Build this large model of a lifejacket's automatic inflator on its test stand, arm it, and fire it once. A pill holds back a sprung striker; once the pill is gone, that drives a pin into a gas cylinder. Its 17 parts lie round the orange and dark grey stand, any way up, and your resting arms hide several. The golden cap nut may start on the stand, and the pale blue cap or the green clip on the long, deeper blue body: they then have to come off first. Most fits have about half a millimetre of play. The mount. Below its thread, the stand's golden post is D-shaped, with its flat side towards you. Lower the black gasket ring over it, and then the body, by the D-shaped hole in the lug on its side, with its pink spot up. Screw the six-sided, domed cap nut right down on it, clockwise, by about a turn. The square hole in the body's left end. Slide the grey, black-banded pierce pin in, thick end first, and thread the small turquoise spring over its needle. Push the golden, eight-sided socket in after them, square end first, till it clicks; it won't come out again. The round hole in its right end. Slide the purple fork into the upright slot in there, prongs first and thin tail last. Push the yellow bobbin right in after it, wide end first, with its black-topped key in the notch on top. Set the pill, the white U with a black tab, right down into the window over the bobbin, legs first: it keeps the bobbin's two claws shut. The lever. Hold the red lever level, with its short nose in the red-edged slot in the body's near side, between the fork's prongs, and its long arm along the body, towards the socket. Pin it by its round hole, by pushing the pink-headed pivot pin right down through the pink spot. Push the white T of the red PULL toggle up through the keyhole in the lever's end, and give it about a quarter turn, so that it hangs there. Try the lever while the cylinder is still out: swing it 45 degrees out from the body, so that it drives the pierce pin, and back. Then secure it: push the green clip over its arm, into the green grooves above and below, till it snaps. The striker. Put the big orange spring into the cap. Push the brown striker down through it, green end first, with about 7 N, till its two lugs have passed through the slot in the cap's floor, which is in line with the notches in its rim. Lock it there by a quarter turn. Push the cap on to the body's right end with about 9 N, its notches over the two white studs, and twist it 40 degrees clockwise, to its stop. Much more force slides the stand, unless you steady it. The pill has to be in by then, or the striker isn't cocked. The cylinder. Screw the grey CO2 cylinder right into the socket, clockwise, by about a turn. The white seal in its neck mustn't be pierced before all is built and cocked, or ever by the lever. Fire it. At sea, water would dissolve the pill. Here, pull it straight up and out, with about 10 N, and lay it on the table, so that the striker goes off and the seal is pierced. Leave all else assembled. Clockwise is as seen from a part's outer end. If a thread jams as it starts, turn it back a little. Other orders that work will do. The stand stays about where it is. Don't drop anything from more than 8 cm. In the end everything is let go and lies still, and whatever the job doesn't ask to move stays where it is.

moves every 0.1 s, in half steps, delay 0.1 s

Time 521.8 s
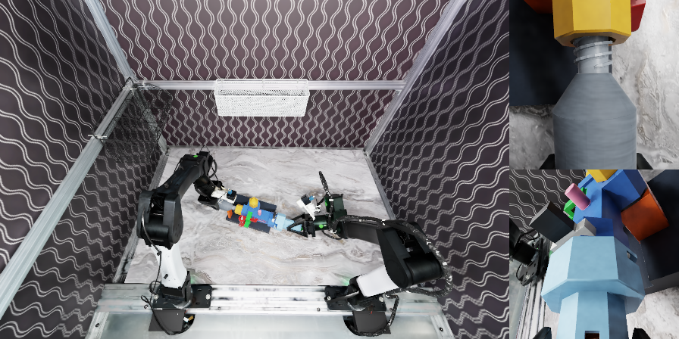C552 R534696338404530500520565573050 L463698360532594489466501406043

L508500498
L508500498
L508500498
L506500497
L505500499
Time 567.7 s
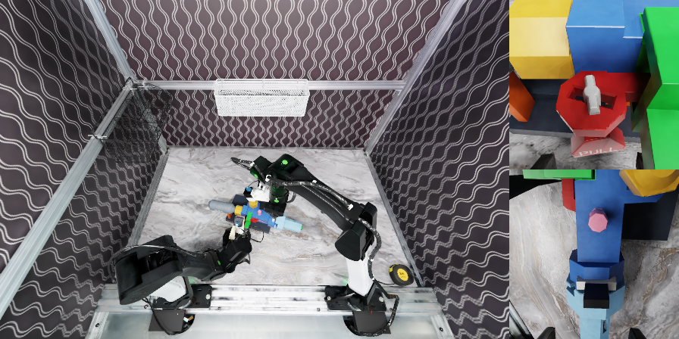C552 R517673343501600499527501596045 L485710340516549586598503479053

L512504514
L512506514
L517506515498506499500
L519504516499506497500
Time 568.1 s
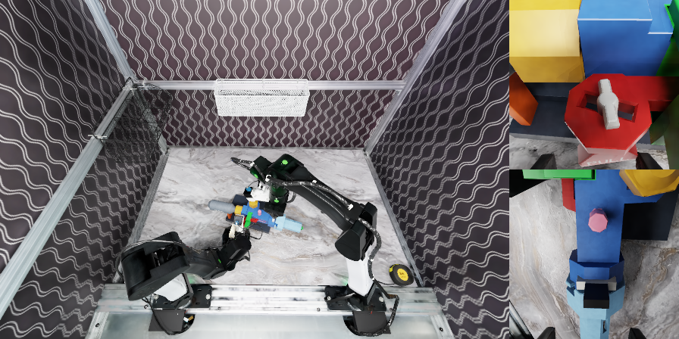C552 R517673343501600499527501596045 L485711341516549586598504480053

L519504518499508497500
L520498517500506496500
L523492511500508496500
L524490507500506496500
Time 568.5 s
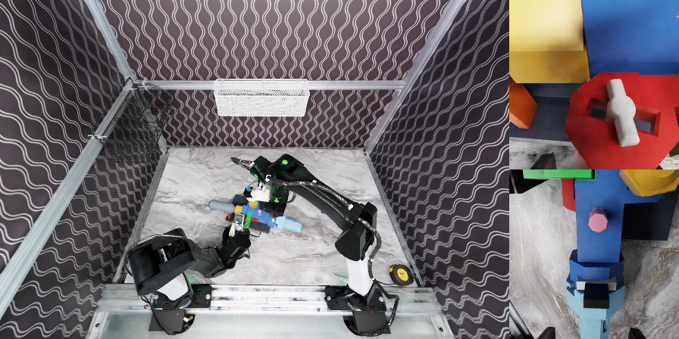C552 R517673343501600499527501596045 L485713343516550585598505479053

L522492506500506496500
L519492507500506496500
L518494506499506497500
L516496505
